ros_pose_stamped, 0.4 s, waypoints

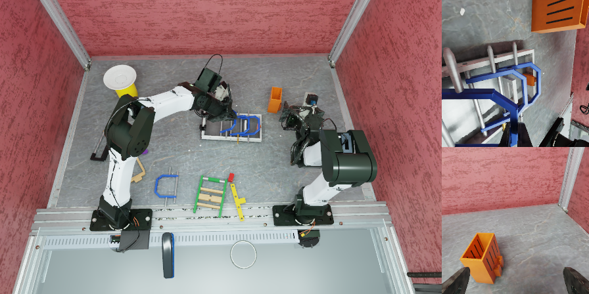R 377 -326 125, 98 -8 -17, -9 -99 -7, 99. L 356 -85 85, 2 -70 -71, -15 -71 69, 6. Camera -195 -17 917, 46 -2 -89, -3 -100 0
right_pose: {position: {x: 0.3770, y: -0.3261, z: 0.1254}, orientation: {x: 0.764, y: -0.058, z: 0.643, w: 0.002}}
right_gripper: {position: 0.0988}
left_pose: {position: {x: 0.3560, y: -0.0855, z: 0.0849}, orientation: {x: 0.923, y: -0.066, z: 0.039, w: 0.376}}
left_gripper: {position: 0.0063}

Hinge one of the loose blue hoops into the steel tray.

left_pose: {position: {x: 0.3516, y: -0.0845, z: 0.0821}, orientation: {x: 0.925, y: -0.064, z: 0.035, w: 0.374}}
left_gripper: {position: 0.0000}
